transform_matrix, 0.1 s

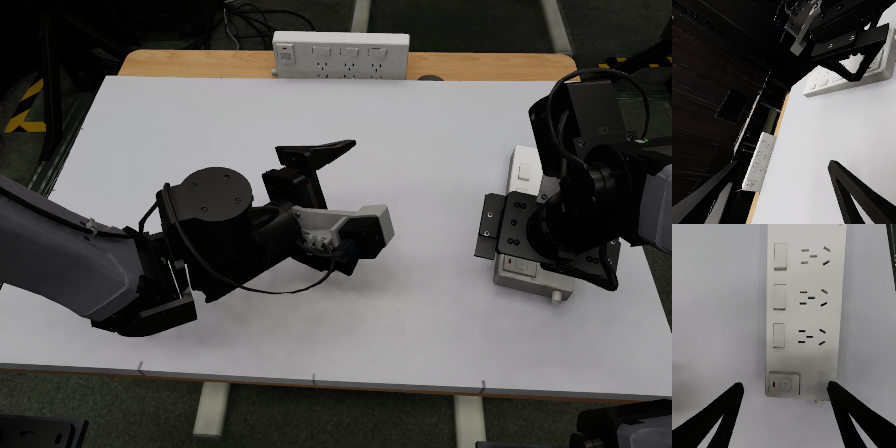R 241 -275 55, 37 -2 -93, -20 -98 -5, 91. L 269 -75 124, 68 -71 -16, -47 -26 -84, 92. Camera -76 -89 552, 57 6 -82, 6 -100 -4
right matrix: 0.908 -0.202 0.367 0.241 -0.208 -0.978 -0.024 -0.275 0.363 -0.054 -0.930 0.055; gripper: 0.091
left matrix: -0.558 -0.475 0.681 0.269 -0.648 -0.263 -0.715 -0.075 0.518 -0.840 -0.161 0.124; gripper: 0.092

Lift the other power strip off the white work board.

right matrix: 0.887 -0.233 0.399 0.238 -0.212 -0.972 -0.098 -0.290 0.411 0.003 -0.911 0.057; gripper: 0.092
left matrix: -0.558 -0.474 0.681 0.269 -0.649 -0.262 -0.714 -0.074 0.518 -0.840 -0.161 0.124
